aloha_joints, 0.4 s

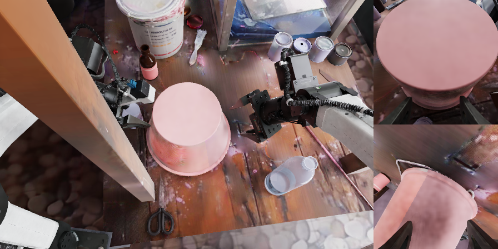R joints 21 104 73 -39 -31 77, 343 -86 98, 9 59 -80, -74 -49 -45, 69. L joints -6 97 68 -49 50 77, 318 147 138, 5 -77 -63, -100 -4 -4, 61. Camera 51 18 718, 39 5 -92, 12 -99 0
[-0.109, 1.686, 1.188, -0.861, 0.869, 1.345, 0.65, 0.364, 1.814, 1.272, -0.674, -0.546, 1.338, 0.74]

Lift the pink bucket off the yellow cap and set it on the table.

[-0.109, 1.690, 1.193, -0.873, 0.875, 1.340, 0.64, 0.431, 1.891, 1.234, -0.559, -0.413, 1.841, 0.74]
